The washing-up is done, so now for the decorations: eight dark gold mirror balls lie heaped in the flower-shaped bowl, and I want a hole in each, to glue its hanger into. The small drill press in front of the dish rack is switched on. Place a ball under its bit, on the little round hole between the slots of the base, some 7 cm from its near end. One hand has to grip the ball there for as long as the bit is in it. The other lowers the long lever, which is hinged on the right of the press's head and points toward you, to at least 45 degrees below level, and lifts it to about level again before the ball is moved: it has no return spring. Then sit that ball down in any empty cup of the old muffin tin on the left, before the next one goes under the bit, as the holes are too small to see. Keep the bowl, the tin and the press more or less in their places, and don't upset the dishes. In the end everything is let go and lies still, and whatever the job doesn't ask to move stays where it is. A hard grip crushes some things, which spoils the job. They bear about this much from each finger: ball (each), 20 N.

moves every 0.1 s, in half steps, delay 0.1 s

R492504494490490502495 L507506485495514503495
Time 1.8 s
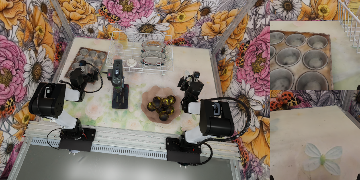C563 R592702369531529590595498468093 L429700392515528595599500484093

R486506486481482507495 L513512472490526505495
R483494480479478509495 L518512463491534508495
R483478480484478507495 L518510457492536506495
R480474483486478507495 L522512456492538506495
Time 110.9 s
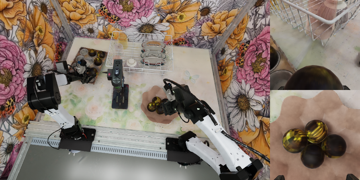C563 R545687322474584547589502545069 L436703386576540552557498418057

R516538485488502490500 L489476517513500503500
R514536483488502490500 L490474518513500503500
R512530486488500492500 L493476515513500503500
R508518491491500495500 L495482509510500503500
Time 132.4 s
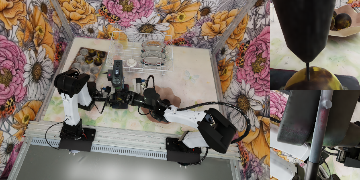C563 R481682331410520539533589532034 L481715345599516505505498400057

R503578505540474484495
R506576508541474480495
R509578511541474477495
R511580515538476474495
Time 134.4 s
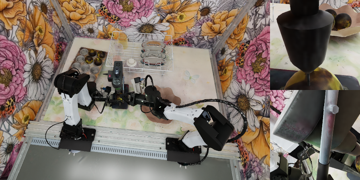C563 R483683331409523535538581545022 L481715345599516505505498400057

R500444482451528511500
R495432490456528512500
R491426495468520512500
R490424497480514514500
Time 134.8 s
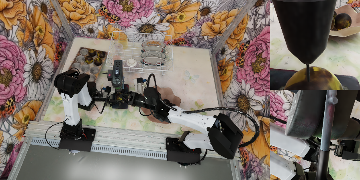C563 R483676328414528542540589522022 L481715345599516505505498400057

R491440498490508512500
R491452498497504510500
R502460494500500503500
R512464492501498496500
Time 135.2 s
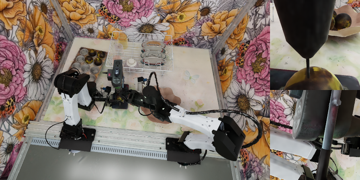C563 R483674328415530543539591515022 L481715345599516505505498400057

R525466489503496490540 L490500497499498502500
R532470490506496487540 L481498494497494503500
R547484490507494477529 L465494491495490506500
R565502492506494465509 L454490492496484507500
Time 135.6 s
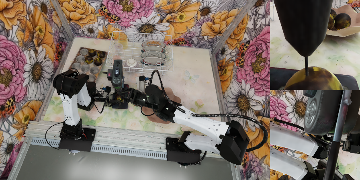C563 R486669326414531542541589518063 L480714344598517506506496400057

R577518492507494458500 L446482504499478507500
R584526488508492454500 L441482510499476507500
R585540483507490451500 L437482528498472509500
R584548482507490448500 L436480538498468509500
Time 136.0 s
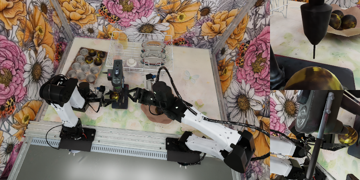C563 R497669326420542543554581523069 L471710345597520517518496402057

R582552481506488447500 L437482546495468509500
R584552482506488447500 L440486552492468509500
R586550482506488447500 L443488561494470510500
R586550479504488449500 L443488567494470513500
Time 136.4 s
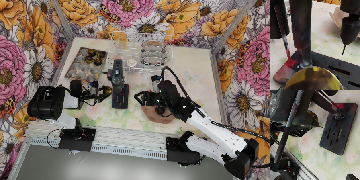C563 R509674325430557543570565529069 L461705353591523533535497406057

R586548479504488449500 L440492567493470515500
R588546480506490447500 L439494566491470516500
R589546481506490447500 L437496567492472519500
R591544483504490446500 L439498569492474519500
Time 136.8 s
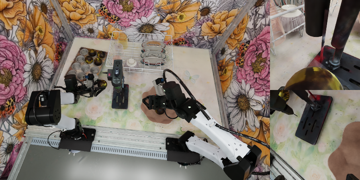C563 R520680323441569542581547536069 L452703364584530546549496413057

R592546484503492447500 L441498573493476520500
R591546483500492448500 L442500574492478522500
R567536483498494462500 L459506552491484516500
R564536481497494463500 L461510549491486516500
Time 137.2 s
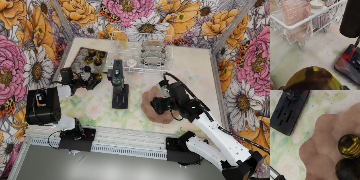C563 R531685323455578544587528540069 L444701375575538554559498419057

R561538481496496465500 L465512544491488513500
R564542481493498465500 L464510551493488515500
R551540480491498471500 L472504542498490512500
R548540478489498472500 L477506536498492512500
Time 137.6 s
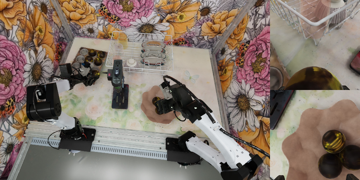C563 R538686323464581546589516543069 L440702382570545556564497423057

R542538478489498475500 L480508533499494510500
R542538478491500477500 L480506536499494510500
R541536477490502478500 L481504534501496508500
R539532478488502480500 L483502530501496508500
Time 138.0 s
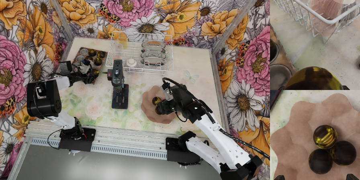C563 R542689322469583546589508545069 L438703385566550556566497425057

R538530480490502481500 L485502530502496510500
R537532479489502482500 L484502528502496510500
R535532477489502482500 L485502530502496510500
R529530478487502484500 L488502524502498507500
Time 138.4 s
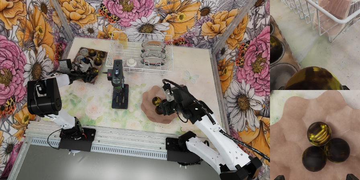C563 R544689322472584546589504546069 L436704388564553556567497426057

R525526480488502487500 L492500519503498505500
R522526480486502488500 L493498515
R522526480486504488500 L493498515506500502500
R520526480488504490500 L493496515506500502500
